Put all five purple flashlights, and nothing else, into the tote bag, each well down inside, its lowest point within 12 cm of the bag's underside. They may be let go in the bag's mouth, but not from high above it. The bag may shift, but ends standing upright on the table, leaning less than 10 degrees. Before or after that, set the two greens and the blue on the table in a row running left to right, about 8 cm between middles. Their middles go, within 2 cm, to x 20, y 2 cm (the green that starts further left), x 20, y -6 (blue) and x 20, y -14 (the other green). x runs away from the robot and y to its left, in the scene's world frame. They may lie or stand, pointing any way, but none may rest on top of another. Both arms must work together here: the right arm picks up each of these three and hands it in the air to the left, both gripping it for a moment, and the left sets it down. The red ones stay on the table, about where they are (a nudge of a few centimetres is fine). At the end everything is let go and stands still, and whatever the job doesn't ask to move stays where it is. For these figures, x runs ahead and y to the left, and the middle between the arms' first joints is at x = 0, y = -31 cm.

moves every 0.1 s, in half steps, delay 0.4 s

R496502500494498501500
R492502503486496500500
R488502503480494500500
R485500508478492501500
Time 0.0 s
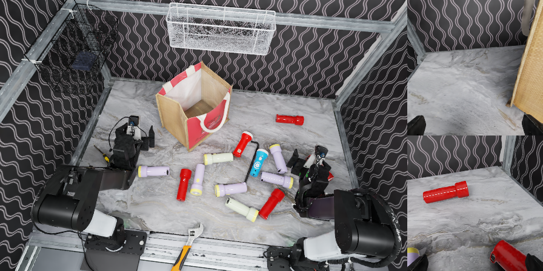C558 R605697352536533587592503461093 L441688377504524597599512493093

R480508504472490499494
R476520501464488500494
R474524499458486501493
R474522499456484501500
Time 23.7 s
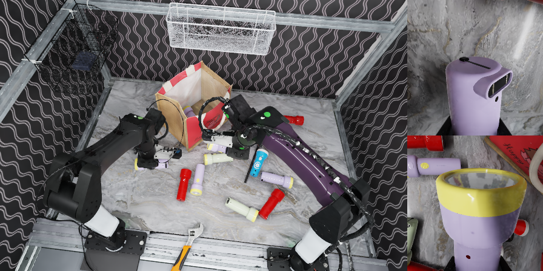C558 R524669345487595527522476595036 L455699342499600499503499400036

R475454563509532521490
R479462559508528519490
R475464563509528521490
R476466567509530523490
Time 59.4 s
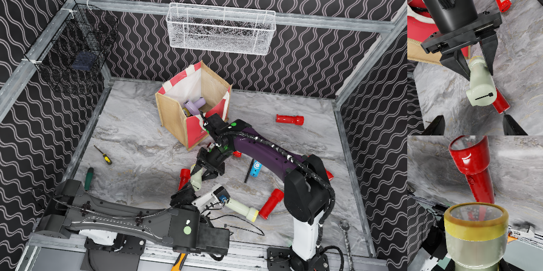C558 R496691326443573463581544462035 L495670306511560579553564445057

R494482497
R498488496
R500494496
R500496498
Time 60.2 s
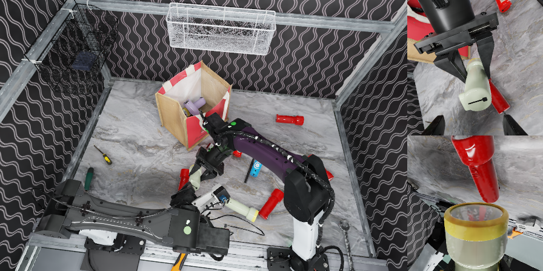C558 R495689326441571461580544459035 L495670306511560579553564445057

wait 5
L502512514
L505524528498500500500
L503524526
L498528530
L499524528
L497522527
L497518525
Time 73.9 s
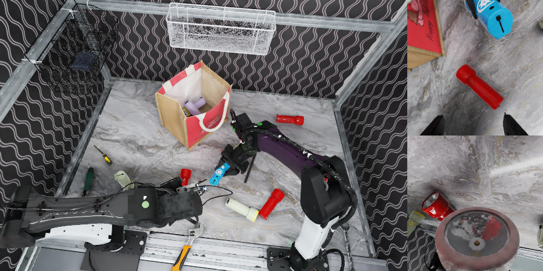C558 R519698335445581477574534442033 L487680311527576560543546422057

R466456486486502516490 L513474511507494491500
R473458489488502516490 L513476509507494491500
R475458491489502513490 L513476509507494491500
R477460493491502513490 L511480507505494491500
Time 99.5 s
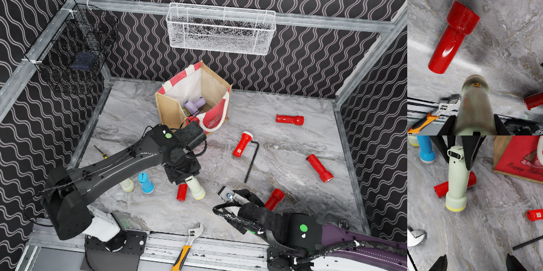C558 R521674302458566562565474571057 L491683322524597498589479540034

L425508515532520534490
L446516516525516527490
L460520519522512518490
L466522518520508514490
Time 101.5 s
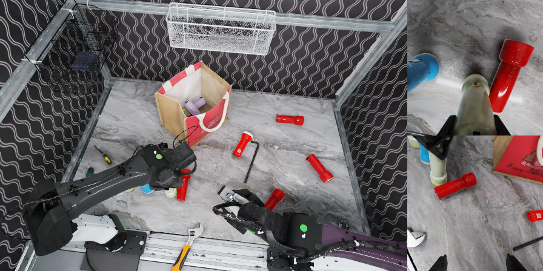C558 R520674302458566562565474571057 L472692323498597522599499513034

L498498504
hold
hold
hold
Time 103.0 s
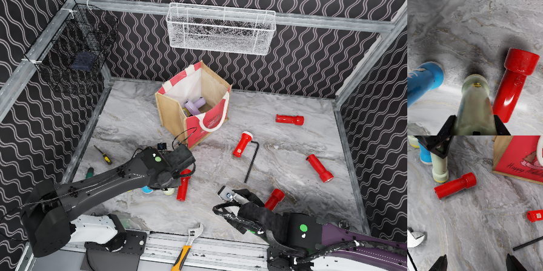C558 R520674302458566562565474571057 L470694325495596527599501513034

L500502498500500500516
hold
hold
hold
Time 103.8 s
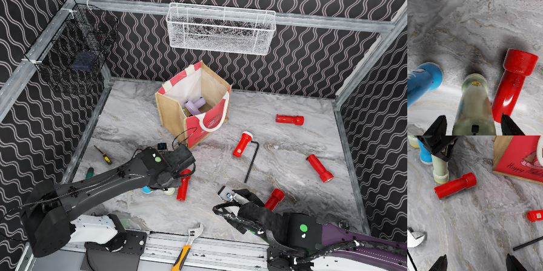C558 R520674302458566562565474571057 L470694325496596528599501513053

L496428496
L489464491496500504500
L484492488495500507500
L489496491495500507500
L496494496
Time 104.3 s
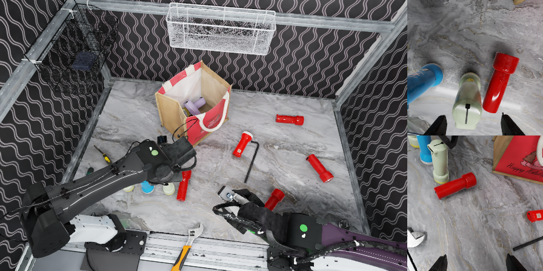C558 R520674302458566562565474571057 L472683326499595530599497513053

L498494498
L502494500
L502496502
hold
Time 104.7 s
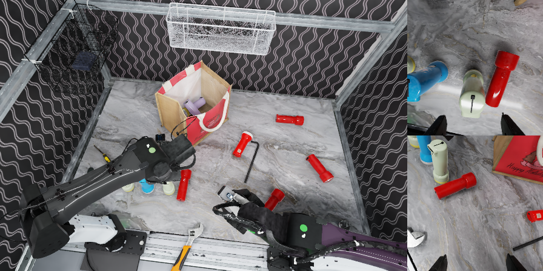C558 R520674302458566562565474571057 L471680325497596529599499513053

hold
hold
hold
hold
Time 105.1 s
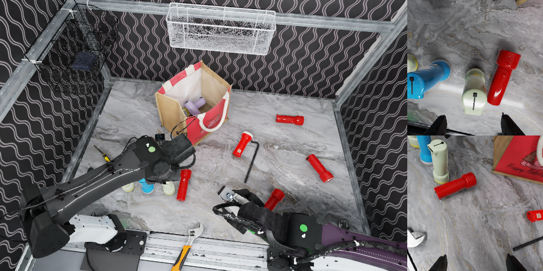C558 R520674302458566562565474571057 L470680325496596528599501513053

hold
hold
hold
hold
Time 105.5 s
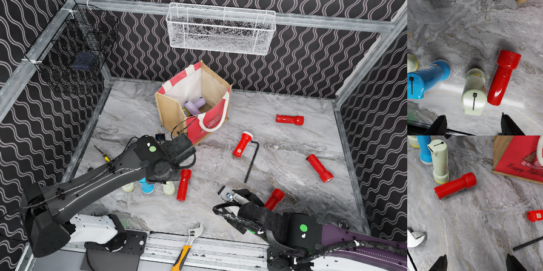C558 R520674302458566562565474571057 L470680325496596528599501513053

hold
hold
hold
hold
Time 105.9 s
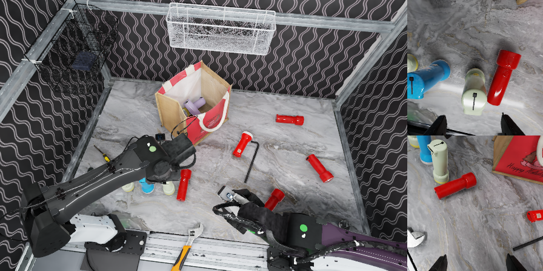C558 R520674302458566562565474571057 L470680325496596528599501513053

hold
hold
hold
hold
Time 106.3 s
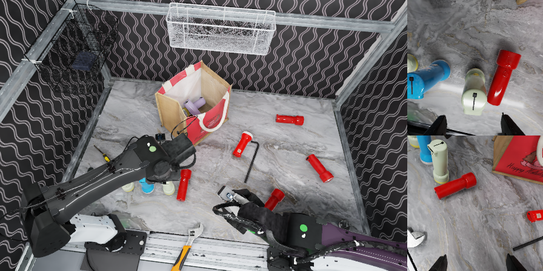C558 R520674302458566562565474571057 L470680325496596528599501513053

done
